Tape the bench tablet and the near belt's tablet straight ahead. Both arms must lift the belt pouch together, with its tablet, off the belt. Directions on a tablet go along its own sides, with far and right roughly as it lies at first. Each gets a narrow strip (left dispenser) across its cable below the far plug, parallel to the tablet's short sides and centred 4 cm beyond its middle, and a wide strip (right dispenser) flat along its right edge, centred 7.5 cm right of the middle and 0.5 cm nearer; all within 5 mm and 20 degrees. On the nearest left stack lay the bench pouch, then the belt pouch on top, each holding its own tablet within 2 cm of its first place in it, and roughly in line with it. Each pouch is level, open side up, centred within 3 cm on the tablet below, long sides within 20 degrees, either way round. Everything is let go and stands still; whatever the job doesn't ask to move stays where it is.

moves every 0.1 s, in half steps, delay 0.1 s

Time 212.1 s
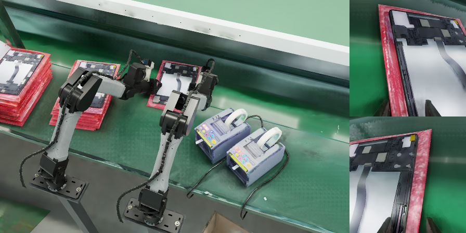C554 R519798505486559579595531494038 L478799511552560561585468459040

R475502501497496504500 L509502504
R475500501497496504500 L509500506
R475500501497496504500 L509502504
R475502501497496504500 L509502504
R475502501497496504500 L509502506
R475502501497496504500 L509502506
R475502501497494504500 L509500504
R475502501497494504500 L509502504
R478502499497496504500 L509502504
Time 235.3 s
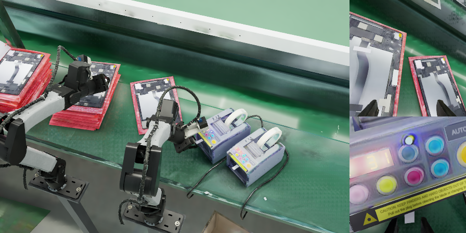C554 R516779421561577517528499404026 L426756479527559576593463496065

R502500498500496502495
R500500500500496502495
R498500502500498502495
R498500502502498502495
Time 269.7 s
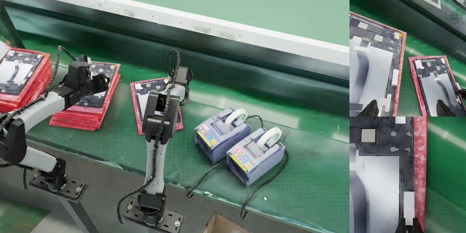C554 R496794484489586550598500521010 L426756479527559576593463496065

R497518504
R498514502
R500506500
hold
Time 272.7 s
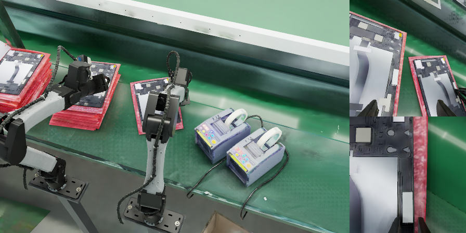C554 R496797485490586551598500520021 L426756479527559576593463496065

hold
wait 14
R498484498 L537502526504494499500
R498470498 L575504550507488495500
R495456503499500504500 L609514566507490495493
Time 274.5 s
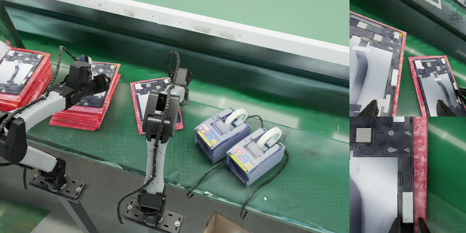C554 R496797485489586551598500521020 L429758480526560576593463497065

R492444509503502507500 L614510571507490495493
R487440540514504513522 L595514565509488496492
R485438570525506519522 L581524560507486497500
R485440593532508523532 L551552548502480502494
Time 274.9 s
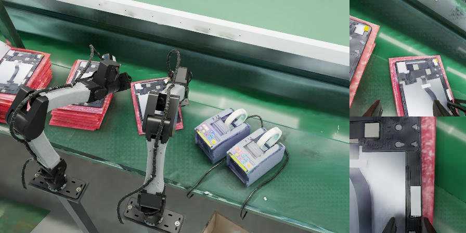C554 R494795484485586548598506520036 L448765489525561575593464497056

R483454599532508523521 L532576541497478505500
R482478596528508522530 L515588534494478507494
R481488592526506522521 L510592531494480507500
R487490583523504517521 L505572526500486502500
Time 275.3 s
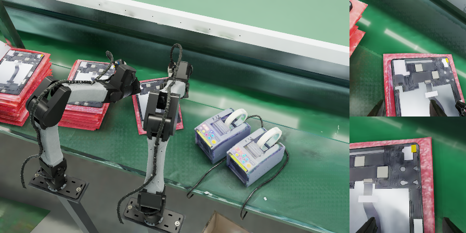C554 R492791494477579557597515518077 L454780493517566573595469506049

R492488576524504511511 L504554521504492499500
R499500555517504506506 L493546513504494499500
R499514535512502500500 L481556502499496504500
R501510527510502500500 L480552496497496505500
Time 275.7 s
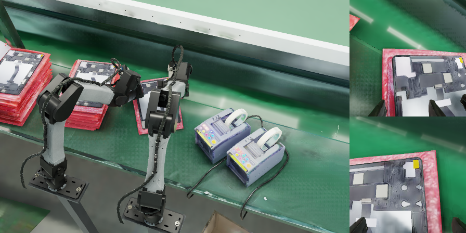C554 R490794500473574561596521517092 L455789495515566573595469509048

R501502525509502498500 L482538496497496505500
R501498523508502500500 L487520501
R502498521508502500500 L489512502
R502498521506502499500 L488514500
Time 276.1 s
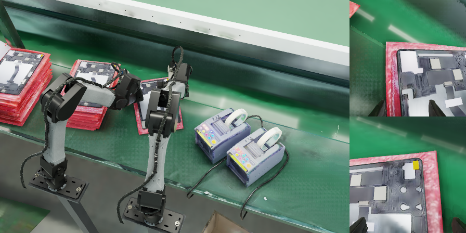C554 R490795501473574562596521518092 L455793494514567573595470509048

R502500519507502497500 L486516499497496505500
R502500519507502497500 L486516499497496505500
R502500519507502497500 L486516499497496505500
R504500519506502499500 L486516499497496505500
R504500519506502499500 L486516499497496505500
R502500519506502499500 L486516499497496505500
R504500519507502497500 L486516499497496505500
R504500519507502497500 L488514500
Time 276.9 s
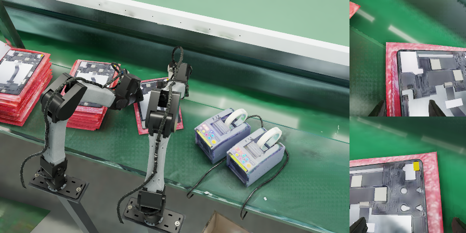C554 R490795501473573562596521518092 L455794495514567573595470509048

R504500519507502497500 L490508498
R504500519507502497500 L494504499
R504500519507502497500
R503500517
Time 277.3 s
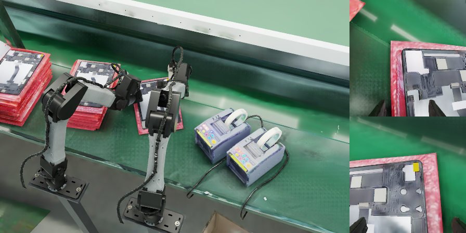C554 R490795501473573563596521518092 L454795495512568572595472511048

R503498513
R504492511
R504490509
R504492509
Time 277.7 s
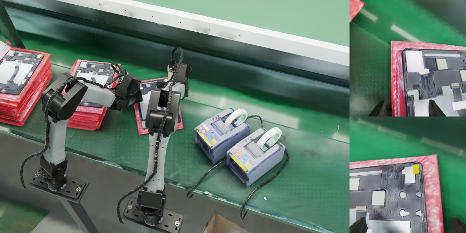C554 R489796502473572563596520518092 L453795495512568572595472511048

R505492507
R505492507
R505492507
R505492507
R505492507
R505492507
R505492507
R505494507
R505494507
R505494507
R503494505
R503494505
R503494505
R503494505
R503494505
R503494505
R503494505
R503494505
R501496504
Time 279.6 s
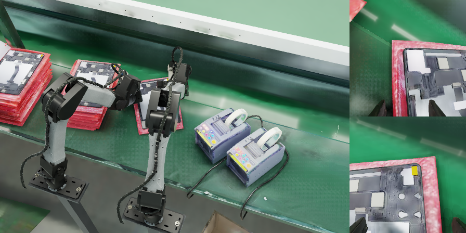C554 R490795503474572564596520518092 L453795494512568572595472511048

hold
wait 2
R498506498 L502504500
R498510498 L506510501
R497514495 L506514501
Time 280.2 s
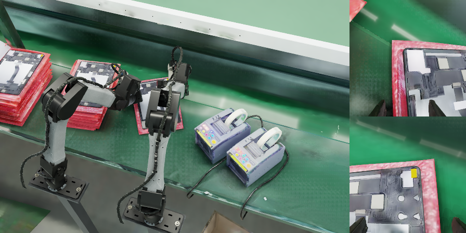C554 R490795503474572565597519518092 L453795494511568572595472511048

R495518493 L508516502
R494526491 L509512504
R494532489 L513508505
R495536485493500503500 L515508505
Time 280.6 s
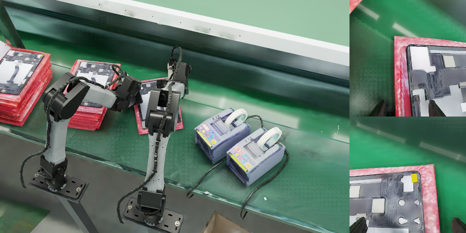C554 R490794505474570566597518518092 L453798494510569572596473512048

R495532483493500503500 L514508503
R497526483493500503500 L512508500
R497522485 L513508499
R497520487 L513508497
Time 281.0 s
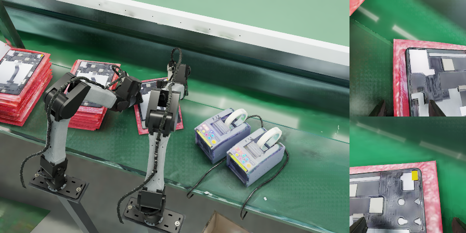C554 R489796504474571566597519518092 L453798495510568573595473512048

R497520487 L513508497
R497520487 L513508497
R497520487 L511510496
R497520487 L511508496
R497518487 L509508498
R498514489 L509508498
R499506494 L509510498
